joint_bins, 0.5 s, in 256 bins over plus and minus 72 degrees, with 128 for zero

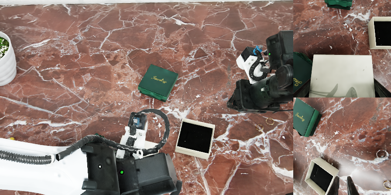R joints 3 79 44 -34 -22 3, 282 -226 85, 30 39 -87, 14 -92 -37, 15. L joints -80 92 50 -30 -36 -60, 147 11 76, 61 -15 -78, -25 -97 -1, 88. Camera -119 -12 727, 55 0 -83, -1 -100 0

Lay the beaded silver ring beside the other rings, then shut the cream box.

155 126 124 128 132 86 38 128 128 128 128 128 128 229
